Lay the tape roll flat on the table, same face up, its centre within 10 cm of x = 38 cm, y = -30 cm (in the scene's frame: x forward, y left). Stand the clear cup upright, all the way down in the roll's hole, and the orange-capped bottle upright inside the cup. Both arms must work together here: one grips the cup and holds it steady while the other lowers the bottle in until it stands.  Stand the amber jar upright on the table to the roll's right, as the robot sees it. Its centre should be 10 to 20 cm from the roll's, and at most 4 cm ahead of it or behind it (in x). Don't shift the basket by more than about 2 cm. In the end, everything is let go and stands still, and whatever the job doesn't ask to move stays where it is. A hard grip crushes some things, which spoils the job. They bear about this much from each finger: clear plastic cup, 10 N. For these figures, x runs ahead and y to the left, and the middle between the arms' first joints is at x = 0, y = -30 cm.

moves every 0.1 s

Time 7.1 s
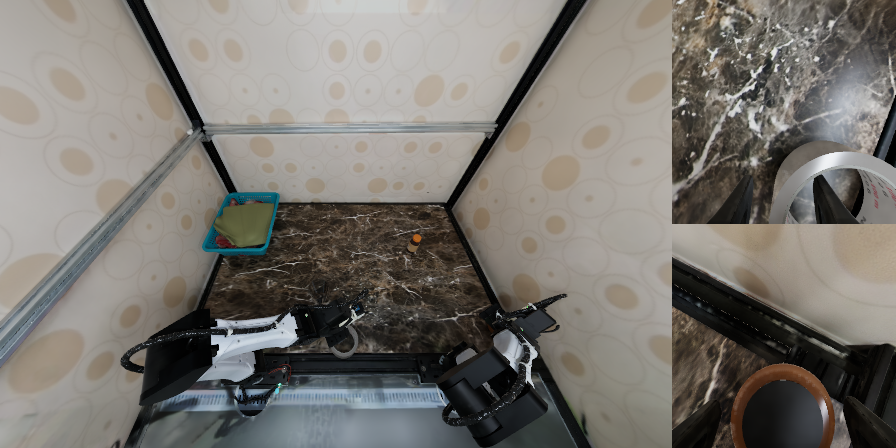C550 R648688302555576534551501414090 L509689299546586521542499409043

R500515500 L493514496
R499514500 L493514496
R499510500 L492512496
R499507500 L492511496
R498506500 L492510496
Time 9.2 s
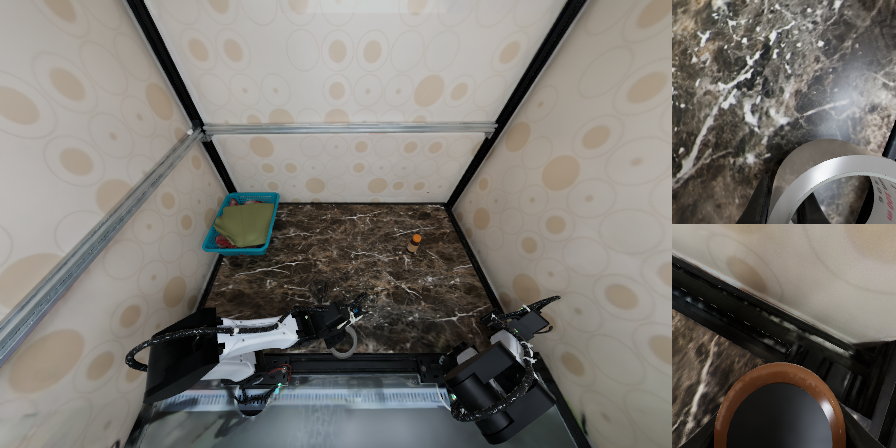C550 R648693302556576533550500414063 L508692298545587520542499409019

R499490500 L498491500
R499480500 L498482500
R491465508500495500490 L499464500
R486451517501490498490 L503445502
R479457527502485497490 L508434506502499496490
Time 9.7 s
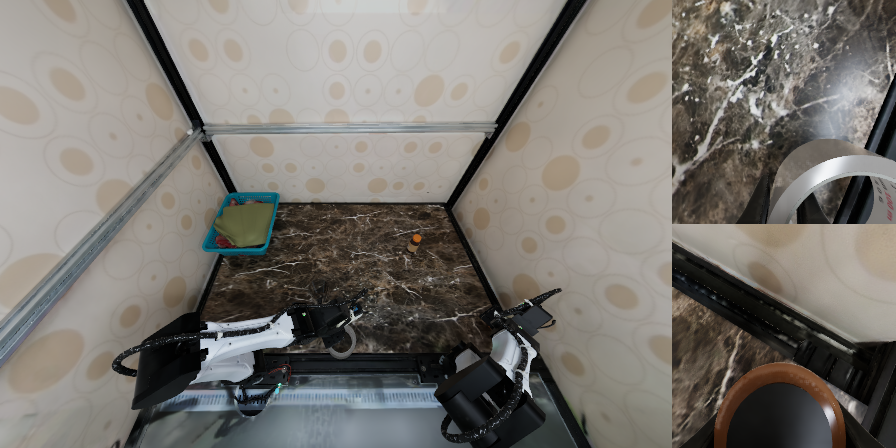C550 R644685305553576537557501418063 L507684298544588520542499409018

R473472528501484498490 L504437507501499497490
R472489523500486501490 L498452505
R473492522500487500490 L495464516499495502490
R476489525501487498490 L496469526499492501490
R480485526503488496490 L499472530500491500490
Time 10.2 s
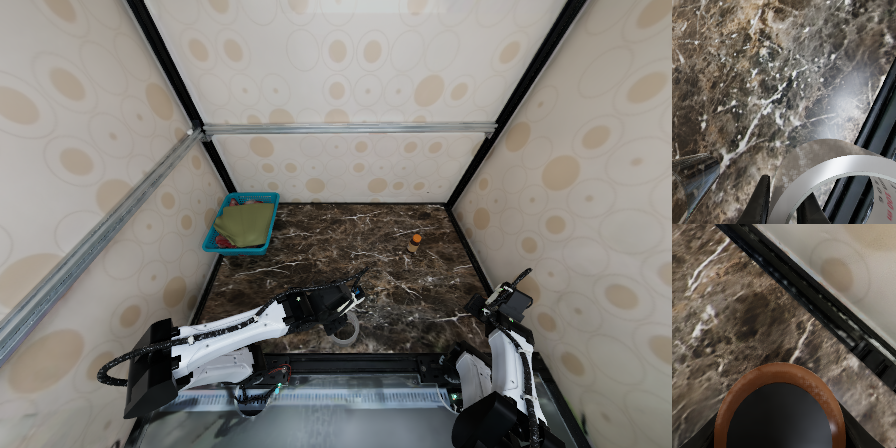C550 R629684315539579547576501434063 L507669304542588523549500413018

R480484528504487496490 L502479535500491499490
R480483530505488496490 L503485537500491499490
R481482530505488496490 L503487538501490498490
R480480533506488496490 L505486540501491497490
R480479536507488496490 L507484542502491496490
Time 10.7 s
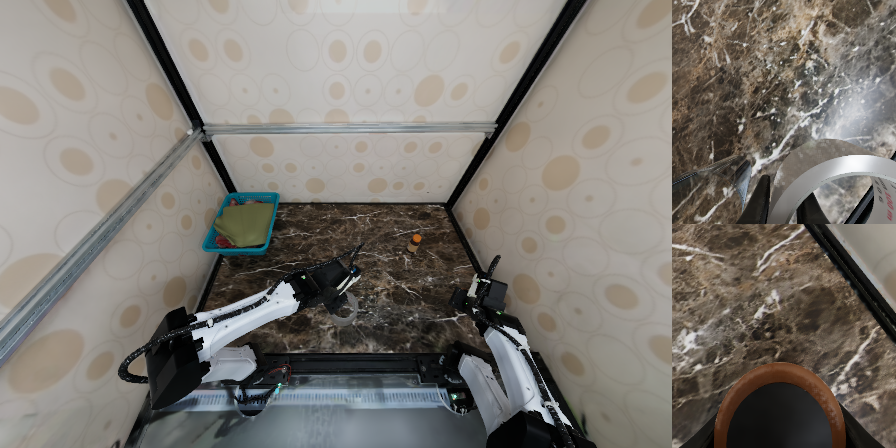C550 R616684323527581552588501453063 L505668319535590527562500421018

R480477538508488495490 L508483543503491496490
R478476540510489496490 L508484544503491496490
R477475541511489496490 L509484544504492495490
R476475541511490497490 L508484546504491495490
R474474542511490497490 L509484547504492495490
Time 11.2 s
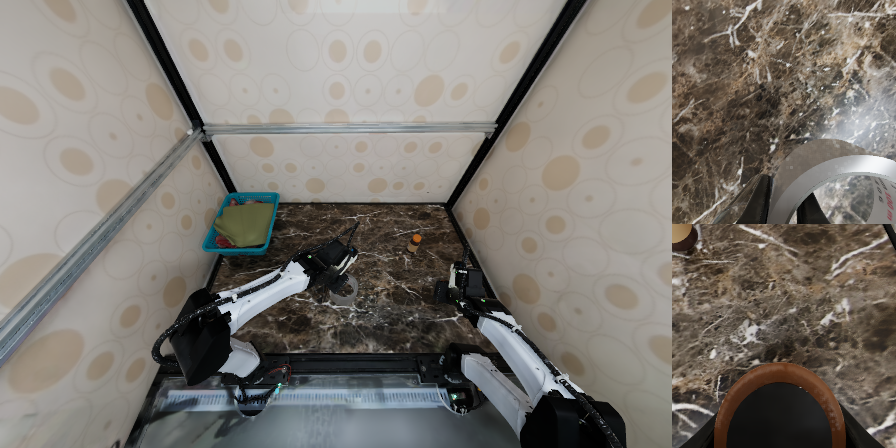C550 R603685332516582555596500472063 L505669334531590531571499430018

R472475542511490498490 L509483549505492495490
R472476541511491498490 L509483548505492495490
R471477541511491499490 L508484548505493495490
R469477542511492499490 L508484549505493496490
R469477541512492499490 L507485548505493496490
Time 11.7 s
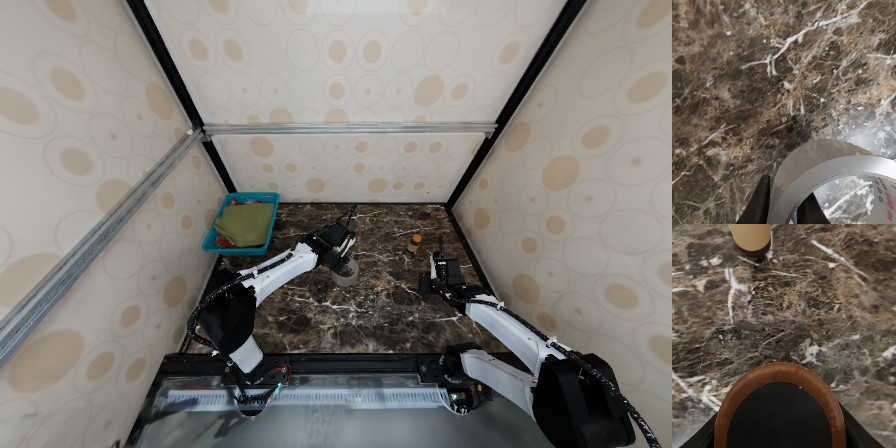C550 R591685340508582556599499487063 L505669349528590534578499437018

R467476541512492500490 L507486547504493496490
R465477541512492500490 L505488546504492497490
R466477540511493501490 L504490544504492497490
R463477540511493501490 L503498537503493497490
R463477540510493501490 L502505530503494498490
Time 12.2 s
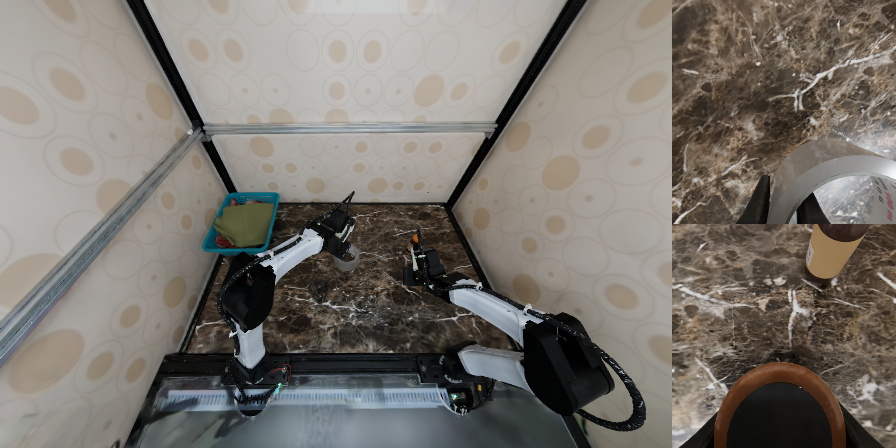C550 R575685349499582558600499503063 L506671365526589537583499444018

R463478539510493502490 L503508527503495498490
R462479539510493502490 L505509523504496497490
R461480538510492502490 L506507521506497496490
R460481536509492502490 L506506518506497495490
R461485536509492502490 L505513514506497496490
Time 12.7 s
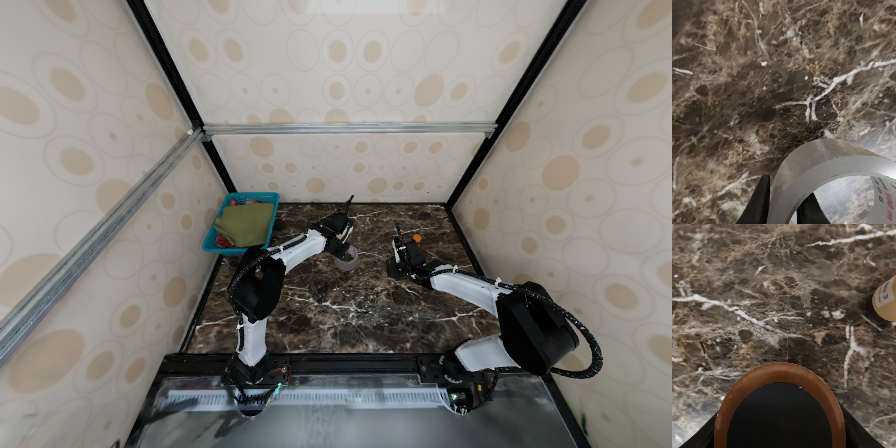C550 R560686358492581558599499515063 L506679369525589537584499446018

R464489534509492503490 L504520511504497497490
R468492531509493503490 L503519510503498497490
R478496524509495503490 L504515511504498497490
R484496521509496503490 L505509512505498496490
R489495519509498503490 L505507512505498496490
